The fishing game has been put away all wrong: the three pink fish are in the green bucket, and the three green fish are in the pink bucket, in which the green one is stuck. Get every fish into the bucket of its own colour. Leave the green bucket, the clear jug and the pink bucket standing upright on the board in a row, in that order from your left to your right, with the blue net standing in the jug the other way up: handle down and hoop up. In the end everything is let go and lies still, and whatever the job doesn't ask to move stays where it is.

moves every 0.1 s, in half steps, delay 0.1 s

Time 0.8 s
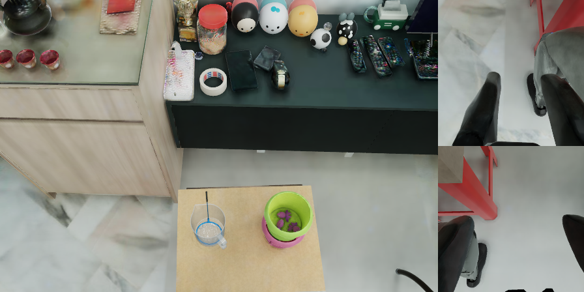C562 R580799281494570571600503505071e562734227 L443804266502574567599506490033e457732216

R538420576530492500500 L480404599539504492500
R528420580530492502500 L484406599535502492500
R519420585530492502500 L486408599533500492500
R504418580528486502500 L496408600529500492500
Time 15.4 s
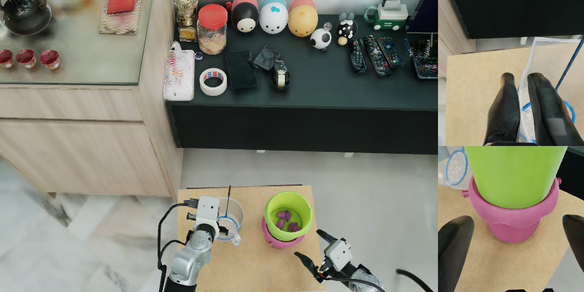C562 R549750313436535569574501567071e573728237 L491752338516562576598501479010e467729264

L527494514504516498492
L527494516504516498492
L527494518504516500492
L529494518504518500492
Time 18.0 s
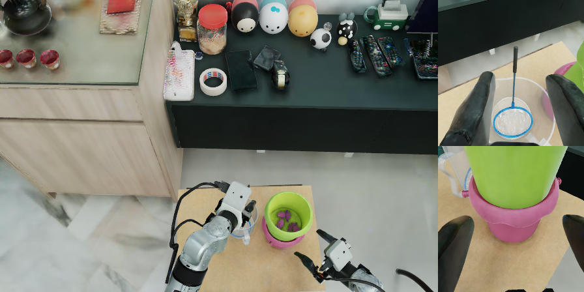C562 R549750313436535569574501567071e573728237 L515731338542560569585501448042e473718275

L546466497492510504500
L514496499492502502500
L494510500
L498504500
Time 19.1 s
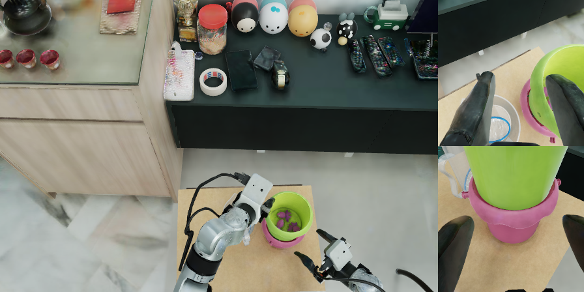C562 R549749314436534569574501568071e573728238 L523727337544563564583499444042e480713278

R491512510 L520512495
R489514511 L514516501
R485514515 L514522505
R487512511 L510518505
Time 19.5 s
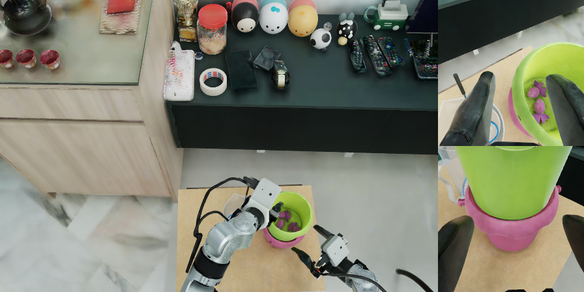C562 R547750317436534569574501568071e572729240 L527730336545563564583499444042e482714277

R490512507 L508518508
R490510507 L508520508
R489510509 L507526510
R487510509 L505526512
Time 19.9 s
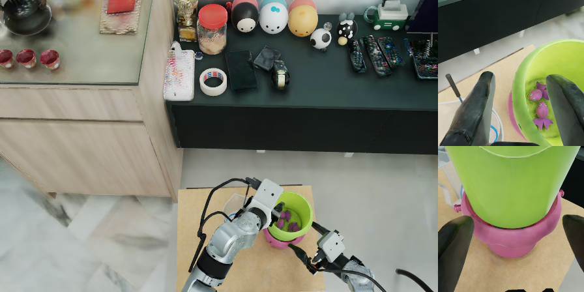C562 R545751319436534569574501567071e571729243 L528734337544563564583499444042e482714277

R488510507 L505526512
R487508509 L505526512
R487508509 L505526512
R487508509 L507526512
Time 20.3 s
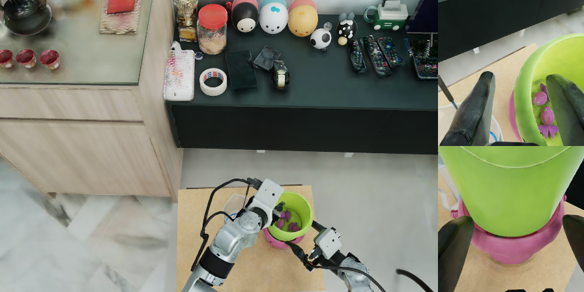C562 R544751321436534569574501567071e571730244 L529739339544563564583499444042e483714276

R490508503 L506514508
R494506502 L502504506
R496506500 L500496504
R494504500 L500496502504502502460
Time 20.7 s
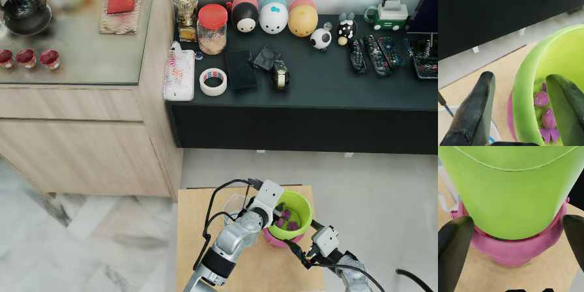C562 R543751321436534569574502567071e570730245 L529741339544563564583498445042e483714276

R496504500 L500496502504502502460
R496504500 L502496502502502502473
R496502500 L502498500502502502481
R496502500 L500498502502500502481
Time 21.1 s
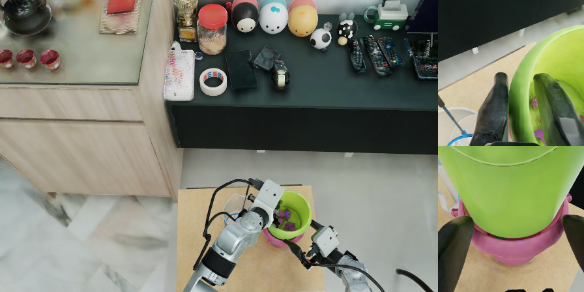C562 R543751321436535569574502567071e570730245 L530741339544563564583499444020e483714276

R496504500 L500498502502500502481
R494502502 L500490502
R494502502 L498482502
R494504502 L498482502
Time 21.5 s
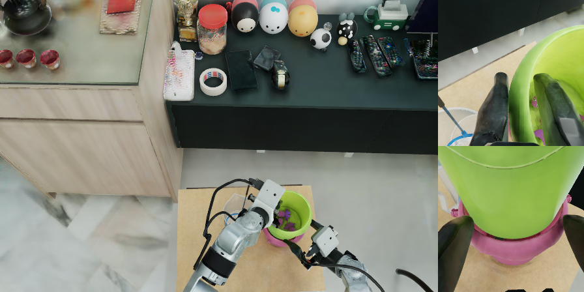C562 R543751321436534569574502567071e570730245 L529740339543564564583499444020e483713277

R494504502 L502478502
R494504502 L504474502
R494504502 L504472502
R494504502 L506472502
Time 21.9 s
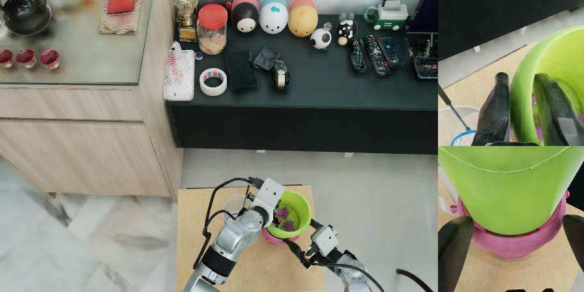C562 R543751322436534569574502567071e570730245 L529739339543564564583500444019e483713277

R494506500 L506472502
R496506500 L506474502
R496506500 L506478502
R496504500 L506478502
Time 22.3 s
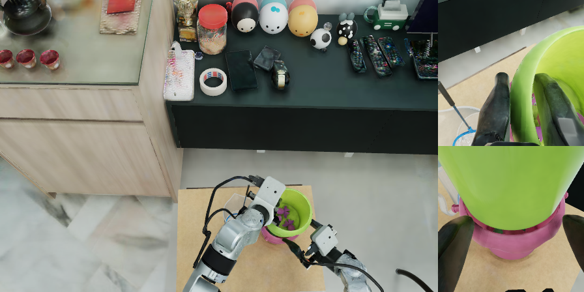C562 R543751322436534569574502567071e570730246 L529736339543564564583500444019e484712278

R496502500 L504480500
R494502500 L504480500
R494502500 L504480502
R494502500 L504480502
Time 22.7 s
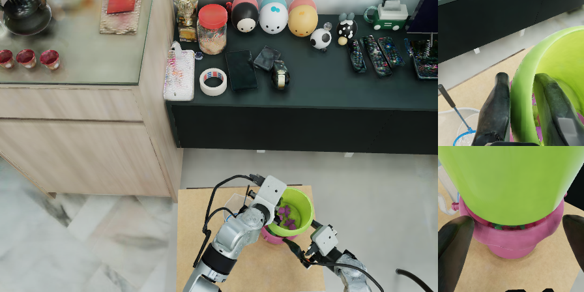C562 R543751322436535569574502567071e570730246 L530734339543564564583499444019e484711278

R494502500 L504482502
R494502500 L502484502
R496502500 L504484500
L502484500
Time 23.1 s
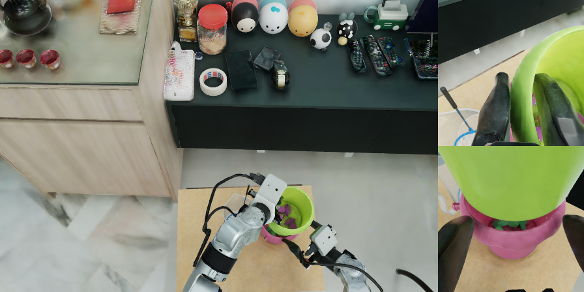C562 R542752322436535569574502568071e570730246 L530733339543564563583499444019e484710278

L502482502
L504482502
L502482504
L502484502
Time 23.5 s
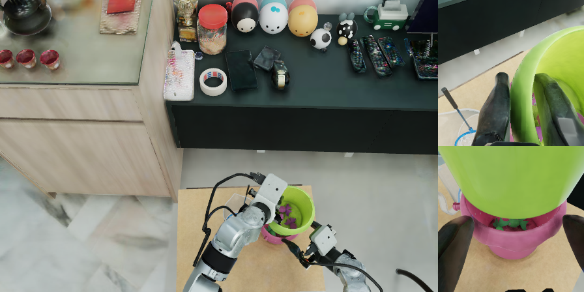C562 R542752322436535569574502568071e570730246 L530732339544564564583499444019e484710278

L502486502
L502486502
L502484502
L502486502
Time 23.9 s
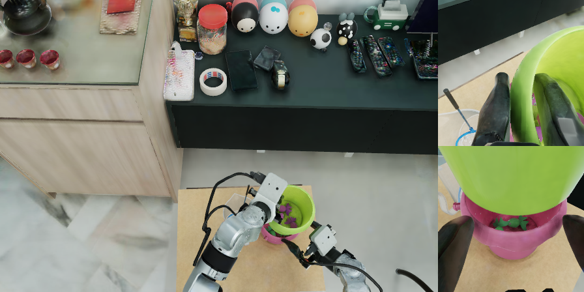C562 R542752322436535569574502568071e570730246 L530731339543564564583499444019e484710279

L504486502
L502488502
L502490502
L502490502
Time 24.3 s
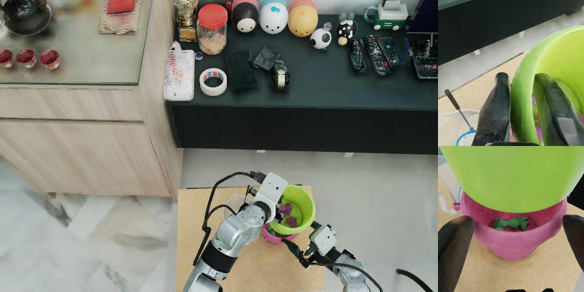C562 R542752322436535569574502568071e570730246 L530731339544564564583499444019e484709279

L502490502
L502490502
L502492502
L502494502
L500494502
L500496502
L500496500
L500496502
hold
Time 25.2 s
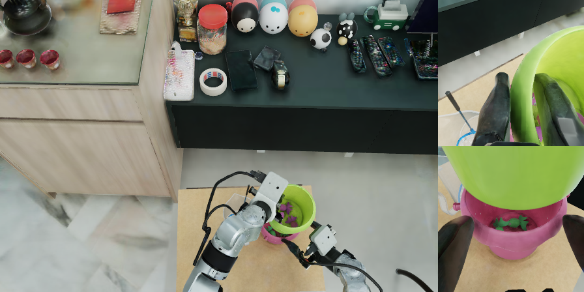C562 R542752322436535569574502568071e570730246 L530730339544563564583500444019e484709279

hold
hold
R508498504496512498471 L490492503502504502490
R516496509490522493471 L482484507504506502490
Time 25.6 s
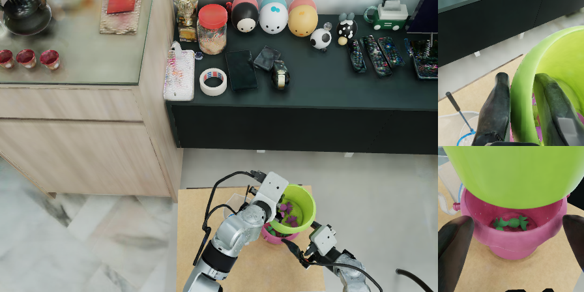C562 R542752322438536570575502566059e570730246 L529729340544563564583500444019e484709279

R518494507490524491484 L484484503502508502490
R520496509488526491500 L488480501502510502490
R519496513486530493500 L484480503502512502490
R513496513486526495500 L484484503502510502490
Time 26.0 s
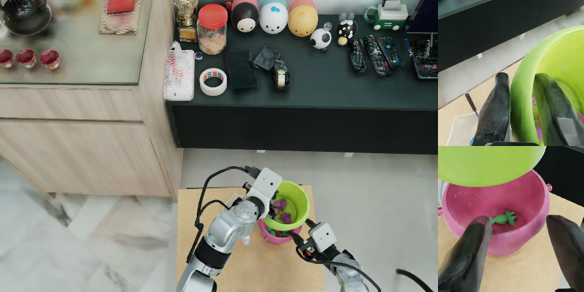C562 R545751324452544576585501553044e569730246 L525726341545563563580502440019e480707281

R509496517486526495500 L484484501502510502490
R509498521486530495500 L484480501502512502490
R507498518486526495500 L484480503504510502490
R507500516484526495500 L484482503502510502490
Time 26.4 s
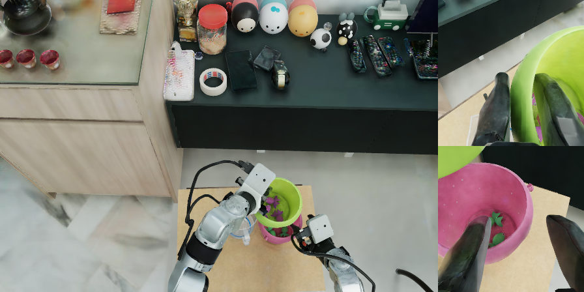C562 R546750329468552579593501537044e565731252 L521723342548563562576505436019e476704282

R509500521482530495500 L484482503502512502490
R505502516484526497500 L482484503502510502490
R507508514486522497500 L482486503502508502490
R507514516486522497500 L482482505502510502490
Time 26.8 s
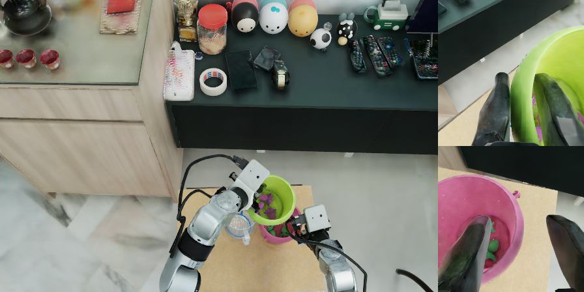C562 R547750332480558579597501524044e561732257 L518721343550563560573507432019e473701283

R503514516490518497500 L484480505504508502490
R503520512492510498500 L490490503
R505524510496506498500 L496498502
R501526514 L498496502
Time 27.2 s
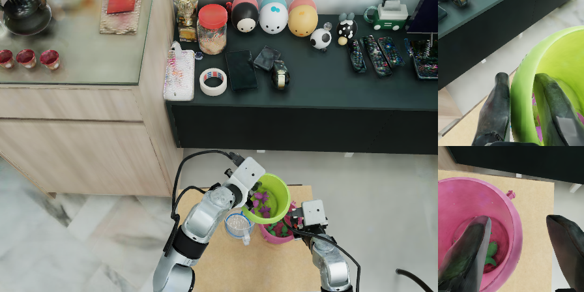C562 R547754334487563577599502515044e558732260 L516719343551563558570508429019e471700284

R497526514 L498496502
R495524516 L498496502
R493524516 L498496502
R493514512 L496496504
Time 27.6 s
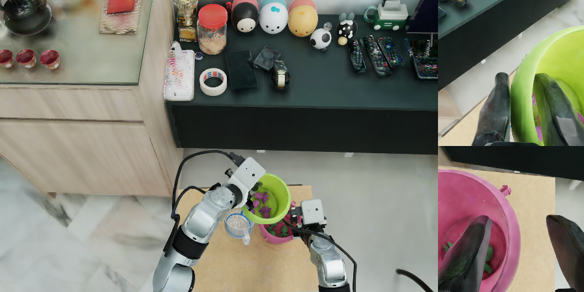C562 R547758337487563577599502514044e557732260 L516719343551563558570508429019e471700284

R493514510 L498496502
R493514512 L496498504
R493514512 L496498504
R496506508 L498498502
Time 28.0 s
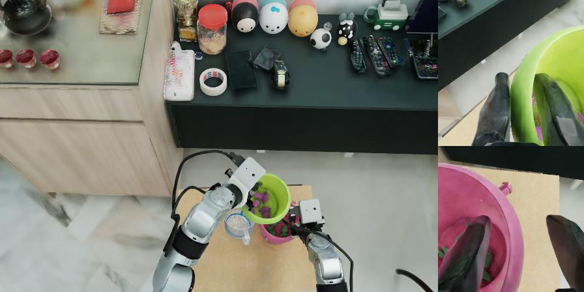C562 R547761338487563577599502514044e557732261 L516718343551563558570508429019e471700284

R494500504 L496498504
R496498502502498498460 L496498504
R496498502500498498460 L496498504
R496500502500498498472 L496498504
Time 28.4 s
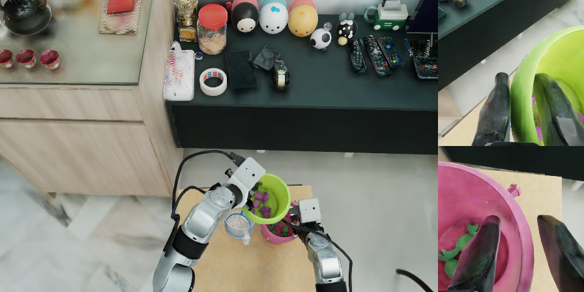C562 R547761338487562577599502515020e557732261 L516718343552563559570508429019e471700284

R496502500500498498482 L496498504
R496500500500498498482 L496498502
R498500500500498498482
R502496500
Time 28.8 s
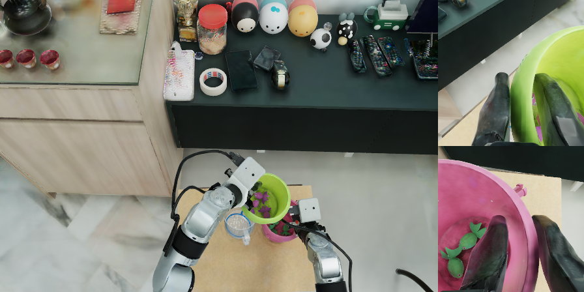C562 R547761338487563577599502515020e557731261 L516718344552562559570508429019e471699284

R506490500
R508486500
R506482502
R508482502
R506482502
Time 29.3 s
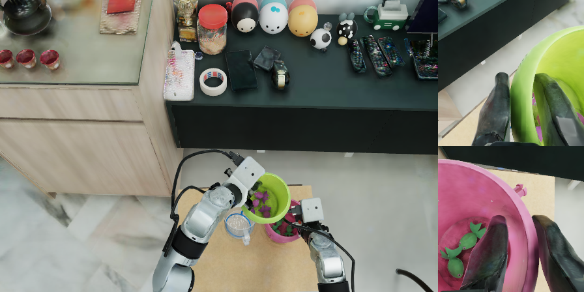C562 R549759338488563576599500515020e558731261 L516718343552562559570508429019e471700284

R502482504
R502486504
R502486504
R502484504
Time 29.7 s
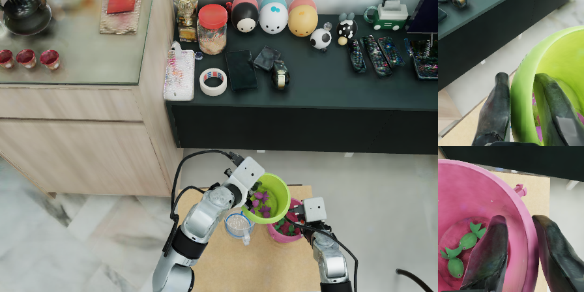C562 R550759338488564576599500515020e559731261 L516718343552562559570508429019e471700284

R500482504
R500482504
R500484504
R500486506
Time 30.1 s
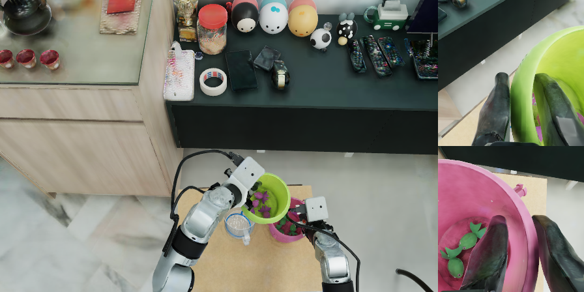C562 R551757337488564576599500515020e559730261 L516718343552562559570508429019e471700284

R500486506
R500486506
R502486504
R500486504
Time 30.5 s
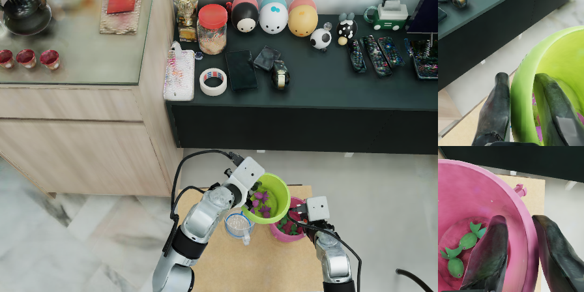C562 R552757338488564576599500515020e560730262 L516718343552562559570508429019e471700284

R500486504
R500486504
R502486504
R502486506
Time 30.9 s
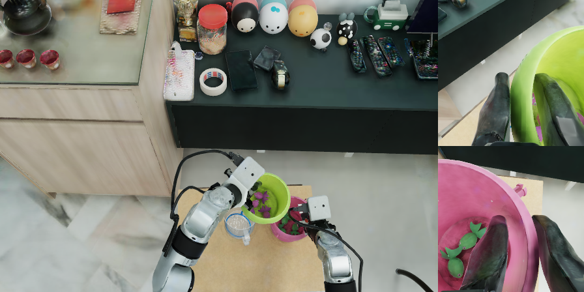C562 R552756338488564576599500515020e560730262 L516718343552562559570508429019e471700284

R500486506
R498488504
R498490504
R498490504
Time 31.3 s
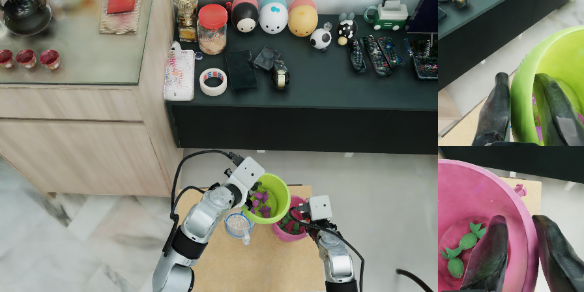C562 R553755338488563576599500515020e560730262 L516718343552562559570508429019e471700284

R498492504
R498492504
R498492504
R498492504
R498492504
R498492504
R498492504
R498494504
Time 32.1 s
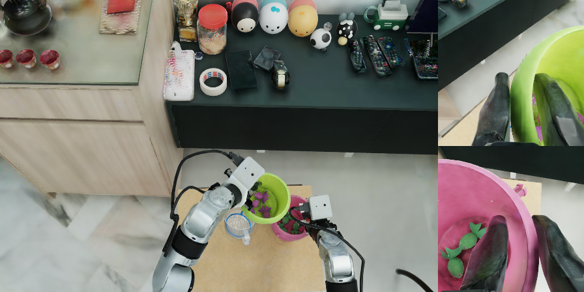C562 R552755338488563577599501515020e560729262 L516718343552562559570508429019e470700284

R498496502
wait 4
R508498504 L510498493510510505490
R516498509500502500490 L519496485522522507490
R521500511 L527494479529528512490
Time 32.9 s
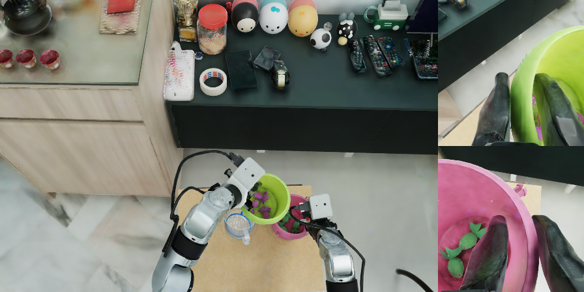C562 R554754339488562577599501515019e561729263 L517719342554560559565515426019e469701283

R523502511498504500490 L529490476533530512490
R518502507 L525492481524520507490
R518502507 L521492483524520507490
R520502507498504500490 L523492481526520507490
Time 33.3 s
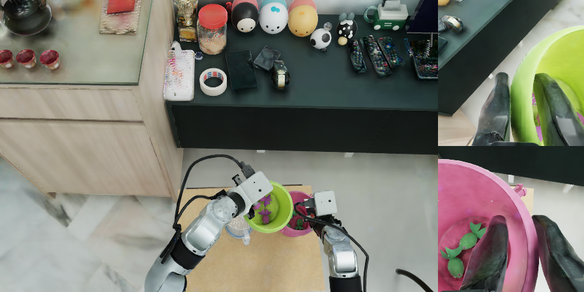C562 R556754340488563577599501514019e562728264 L520718339558555560555528421019e466704282

R518500507 L519494483522518505490
R518502507 L521496479524518505490
R522500509 L519496479526518507490
R520500509498504498490 L517496481524516507490
